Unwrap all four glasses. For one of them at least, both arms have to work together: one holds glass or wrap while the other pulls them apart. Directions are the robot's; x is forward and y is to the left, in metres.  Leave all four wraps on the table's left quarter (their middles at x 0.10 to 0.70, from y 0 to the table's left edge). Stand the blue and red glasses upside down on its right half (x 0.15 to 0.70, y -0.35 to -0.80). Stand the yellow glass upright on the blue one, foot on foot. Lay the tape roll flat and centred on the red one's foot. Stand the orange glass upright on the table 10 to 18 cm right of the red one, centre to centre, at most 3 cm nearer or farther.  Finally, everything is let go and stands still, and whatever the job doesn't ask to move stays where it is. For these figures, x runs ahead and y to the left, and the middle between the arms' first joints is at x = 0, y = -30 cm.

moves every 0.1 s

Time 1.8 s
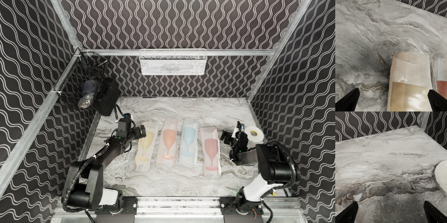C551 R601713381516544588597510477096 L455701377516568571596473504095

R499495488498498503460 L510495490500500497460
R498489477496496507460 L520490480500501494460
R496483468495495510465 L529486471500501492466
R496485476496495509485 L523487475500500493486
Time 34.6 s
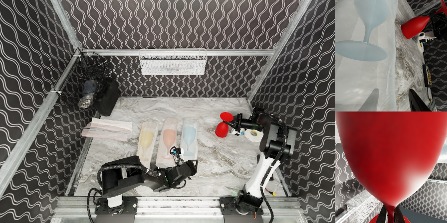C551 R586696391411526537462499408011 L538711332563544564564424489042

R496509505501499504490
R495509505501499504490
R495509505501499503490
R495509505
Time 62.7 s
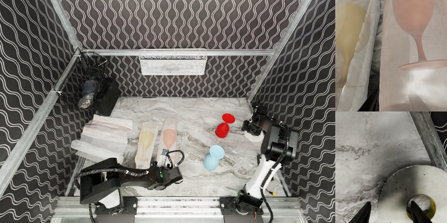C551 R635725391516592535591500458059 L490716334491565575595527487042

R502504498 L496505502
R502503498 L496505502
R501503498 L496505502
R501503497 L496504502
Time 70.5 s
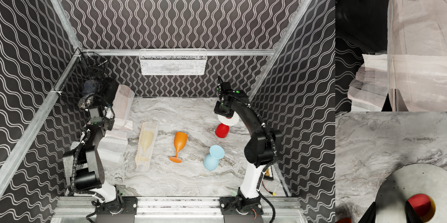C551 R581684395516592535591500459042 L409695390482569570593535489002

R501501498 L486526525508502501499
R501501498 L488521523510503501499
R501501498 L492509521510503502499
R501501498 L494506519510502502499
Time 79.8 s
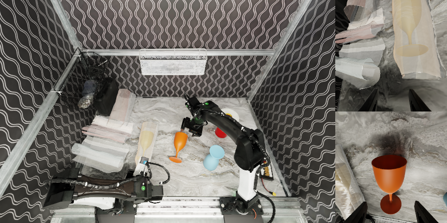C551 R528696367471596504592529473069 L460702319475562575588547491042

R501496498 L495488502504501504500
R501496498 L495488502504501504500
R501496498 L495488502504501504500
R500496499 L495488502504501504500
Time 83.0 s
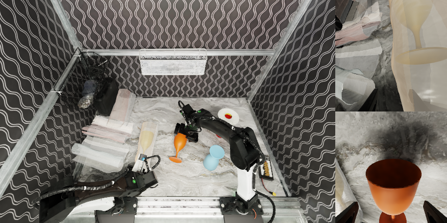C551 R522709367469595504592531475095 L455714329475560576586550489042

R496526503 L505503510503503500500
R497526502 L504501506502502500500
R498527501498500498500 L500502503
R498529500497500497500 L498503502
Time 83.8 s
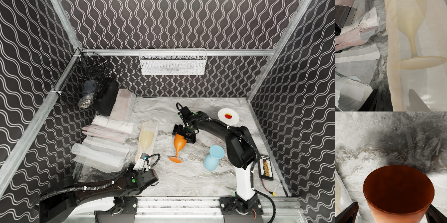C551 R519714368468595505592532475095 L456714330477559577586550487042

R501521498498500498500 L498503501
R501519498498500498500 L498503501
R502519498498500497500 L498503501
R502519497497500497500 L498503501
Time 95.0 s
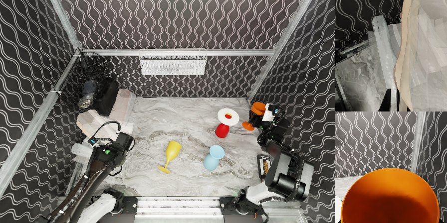C551 R628675392504517598600507495079 L425683331442570541553494585007

R498508500513498492490 L484524512504483503494
R498501500512498493490 L488516511505487503494
R499499500512498493490 L491519511505490504494
R499495501513498492490 L492522512504493505494
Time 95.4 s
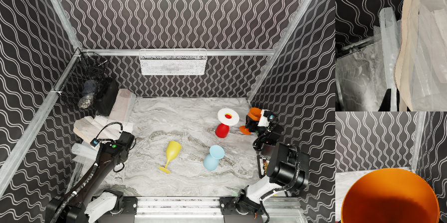C551 R628686391504517599600506495079 L422693332437571531544500590007

R499499501513498493490 L491527511501494506494
R498497500511498494490 L492519510502495505494
R498493500510498494490 L494506510505496504494
R499487500510498494490 L495495509508497503494
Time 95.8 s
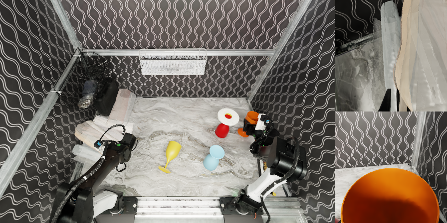C551 R628694391504516599600506495079 L421701334434571526541505591007

R499489500509498495490 L495492507507497503494
R498493499507499496490 L495492505506497503494
R498492499506499496490 L495493503505497503494
R499492500506499496490 L495493503505497503494
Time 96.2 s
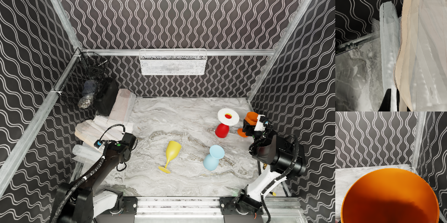C551 R628696391504514599600505496079 L421701334434571527541504591007

R499495500505499497490 L495493503505497504494
R499498499504499497490 L495493503505497503494
R499501499503499498490 L495493503505497503494
R499502498502499498490 L495493503505498503494
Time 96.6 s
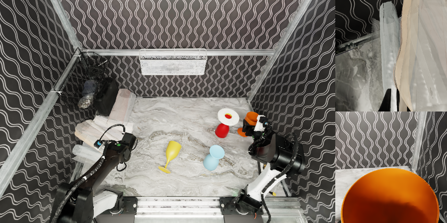C551 R628696392503511599600503496079 L421701334434570527541504591007

R499502498 L495493503505497503494
R499502498 L495493503505497504494
R499502498 L495493503504497504494
R499501498 L495493503504497504494
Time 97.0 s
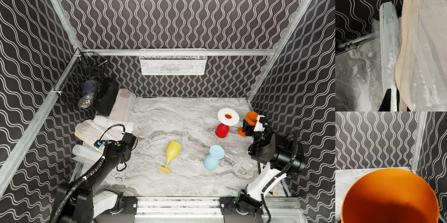C551 R628696392503510599600503496079 L421701334434570527541504591007

R499501498 L495493503504498503494
R499501498 L495492503505498503494
R499501498 L495492503505498503494
R499501498 L495492503505498503494
R499501498 L495492502505498503494
R499501498 L495492502505498503494
R499501498 L495492502505498503494
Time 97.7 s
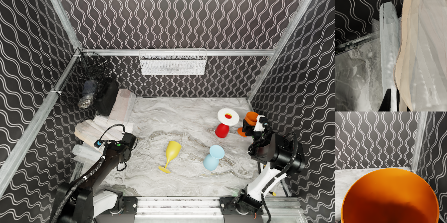C551 R628696392503510599600503497079 L421701335434570527541503591007

R499501498 L495493502504498503494
R499501498 L495493502504498503494
R500501498 L495494502504498503494
L496494502504498503494
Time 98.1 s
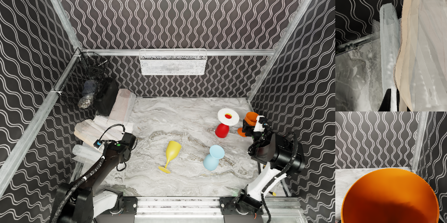C551 R628696392503509600600502497079 L421700335434570527541503591007

L496494502503498503494
L496494502503498503494
L496495502503498503494
L497495502503498502494
L497495502503498502494
L497495502503498502494
L497495502503498502494
L497495502503498502494
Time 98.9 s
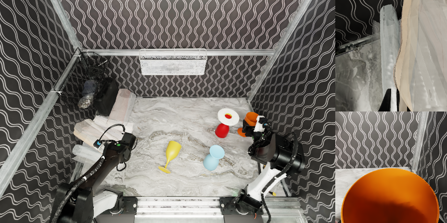C551 R628696391502509600600502497079 L421700335433569527540503592007

L497495502503498502494
L498496501502499502494
L499497501
L499498501
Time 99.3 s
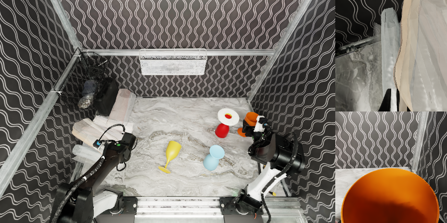C551 R628696391502509600600502497079 L420699335432568528539502592007

L500498501
L500498501
L500498501
R500501500500500500517 L500498501501500500540
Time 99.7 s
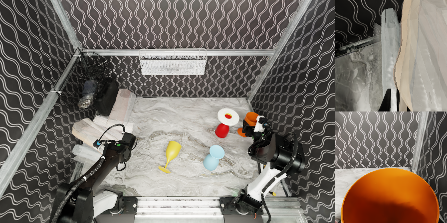C551 R628696391502509600600502497079 L420699335432567528539502592013

R500501500500500500517 L500498501501500500540
R500501500500500500515 L500498501501500500540
R500495503 L500498501501500500526
R500491504504500498500 L500499501501500500518
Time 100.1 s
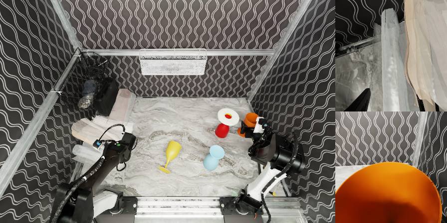C551 R628699390503513599600504497095 L420699335431567528539502592067

R500490504504500498500 L500499501501500500506
R500490504504500498500
R500489504504500498500
R500489504504500498500
R500489504504500498500 L512494494501506500500
R500489504504500498500 L524489486500511500500
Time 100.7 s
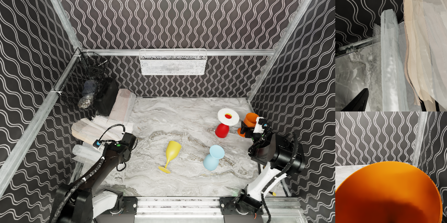C551 R628699390503513599600504497095 L422698335433567531542500591070

R500489504504500498500 L523490485499511500500
R501489493504500498500 L525489483496512500500
R501488482504500498500 L527487484494513500500
R500489480504500498500 L527487487494512500500
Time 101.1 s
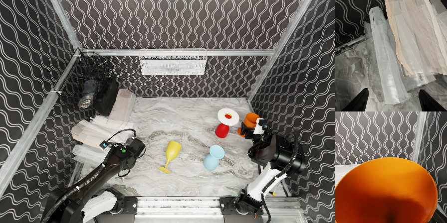C551 R628700387504514599600504496095 L432694332439567542556500583070

R499483473504499498500 L528486493492513499500
R496476470505498497500 L530487497488514498500
R494469465505497497500 L535487501485517497500
R494464465505497497500 L538489503483519497500
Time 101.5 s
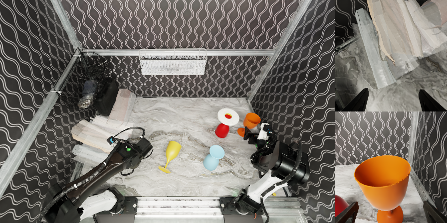C551 R629695377506511599600503493095 L441688334447570547567501574070

R493471473503496498500 L529495499484516498500
R492475473501496499500 L529496499483517498500
R491480472498496501500 L531496499482518498500
R492484473497496502500 L530496500484517498500
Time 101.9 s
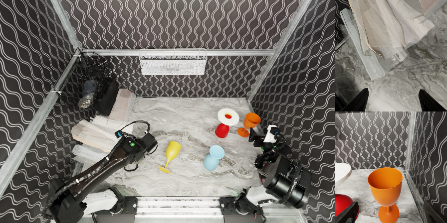C551 R629683368507506600600501493095 L450685336455576547577507563070

R492492483497496501500 L535497501483520498500
R492505493496496502500 L538498501482522498500
R493514498495496503500 L544500504481525497500
R494510498496497502500 L547502505480526496500
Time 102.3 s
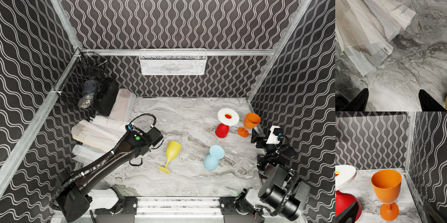C551 R629681366506507600600502494095 L460682340465582545587512547070

R495507499498497501500 L548505504480527496500
R495505499498497500500 L550505505480527495500
R495503499 L551506505481527495500
R495502499 L552506505481528494500
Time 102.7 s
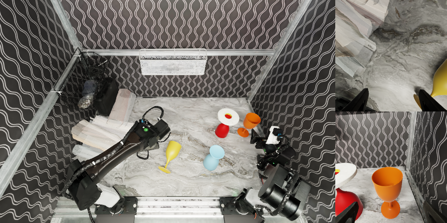C551 R628682365505509599600503495095 L472683344476590538596515525070

R495501499 L552510504482528494500
R496500499 L552512503482528494500
R496500499 L552516503482528494500
R496500499 L553517504482528493500
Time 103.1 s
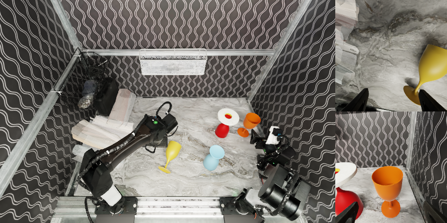C551 R628683365505510599600503495095 L485686347486595528599514500070

R496499499 L551518503482526493500
R496499499 L547516502484524493500
R496499499 L541514500486521493500
R496499499 L529509496489516494500
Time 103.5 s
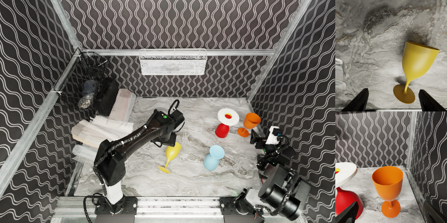C551 R628683365504510599600503495095 L496690351494598518598510480070

R496499499 L525508495490513495500
R496499499 L523507495491512495500
R497499499 L523508496491511495500
R498499499 L521509495491510496500
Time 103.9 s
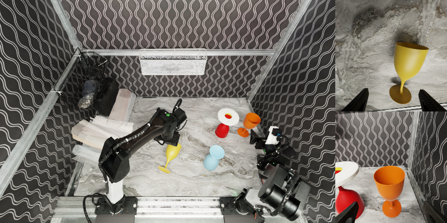C551 R627683365503510599600503497095 L501691352498599515596506472070

L519508495492509497500
L518507495492509497500
L518507494492509497500
L518508494492509497500
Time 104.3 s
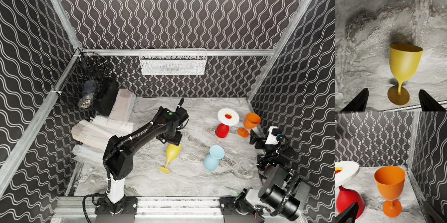C551 R627683365503510599600503497095 L503692353500599512594504466070

L515507493493507497500
L512506492493505497500
L510505491494504497500
L510504492494504498500
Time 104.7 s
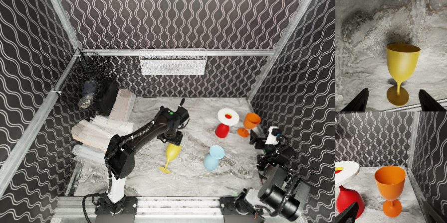C551 R627683365503510599600502497095 L504693353500599510593503464070

L509504492495504498500
L510504493495504498500
L509505493495503498500
L509505492495503498500
L509505492495503498500
L509505492495503498500
L509505492495503498500
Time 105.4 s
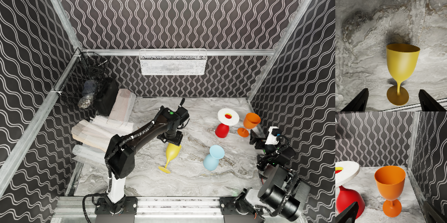C551 R627683365503510599600502497095 L505693353501600510593503464070

L509505492495503498500
L508504493495503498500
L507503495497502498500
L504500498
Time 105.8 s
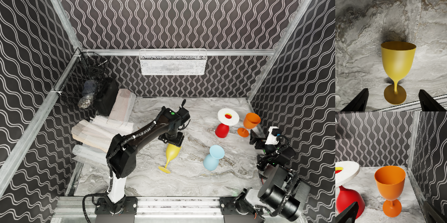C551 R627683365503510599600502497095 L506694351502600506593501462070

L502499499
L502499499
L502499499
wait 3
L503510499500502500526
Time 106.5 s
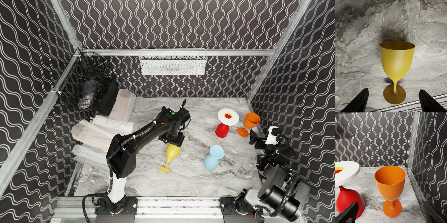C551 R627683365503510599600502497095 L507694351502600506592500462076

L504520499500502500526
L505530499500502500514
L505536499
L505537502
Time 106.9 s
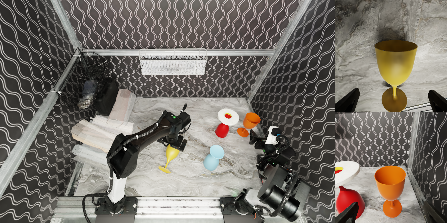C551 R627683365503510599600502497095 L507701349501600505592500460095

L505537504
L504527504
L504525505
L504523505
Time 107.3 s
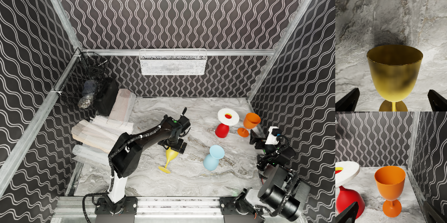C551 R627683365503510600600502497095 L508709350502600505592500460095

L502524503
L501520502
L500518502
L500516502
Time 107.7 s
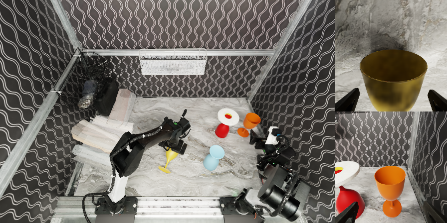C551 R627683365503510600600502497095 L509713351503600506592500460095

L499517500
L498518500
L498517500
L498517500
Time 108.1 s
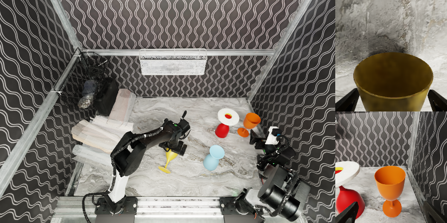C551 R627683365503510600600502497095 L509717351503600506592500460095

L498515500
L498512500
L498509500
L497508499
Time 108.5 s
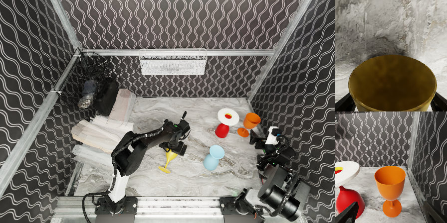C551 R627683365503510600600502497095 L509718351503600506592499460095

L497508499
L497508499
L496508498
L496508498
L496508498
L496507498
L496507498
L497506499
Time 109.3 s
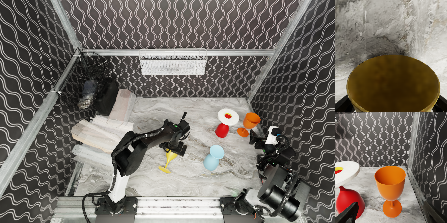C551 R627683365503510600600502497095 L509719351503600506592500460095

L498505500
L498505499
L498505500
L498505500
L498505499
L498504499
L497504499
L497504499
L497504499
L497504499
L497504499
L498503500
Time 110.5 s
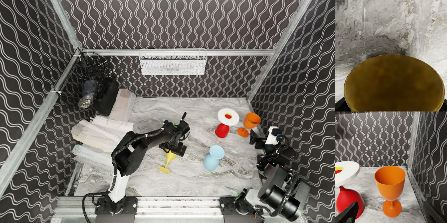C551 R627683365503510600600502497095 L509720351503600506592500460095

L499502501
hold
hold
L499502500500501500460
L499501500500501500460
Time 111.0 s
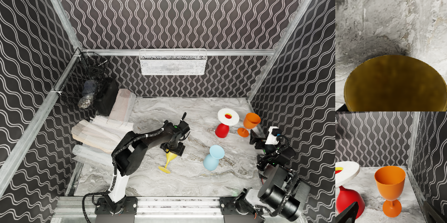C551 R627683365503510600600502497095 L509720351503600506591500459077

L500501500499500500460
L500501500499500500460
L500501500499500500460
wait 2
L501477499502504495490
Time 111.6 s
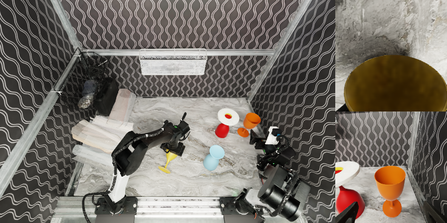C551 R627683365503510600600502497095 L509720351503600506591500459077

L502453500505507490490
L508438499508511484490
L512427499511513479490
L517433498512515477490
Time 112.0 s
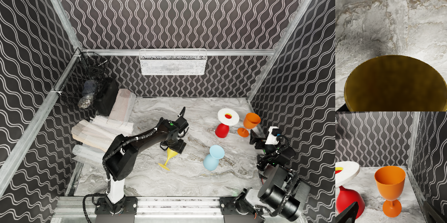C551 R627683365503510600600502497095 L512706350517598511586491449077

L518445495511516478490
L521455495511516478490
L524455496511516477490
L527450498513516475490
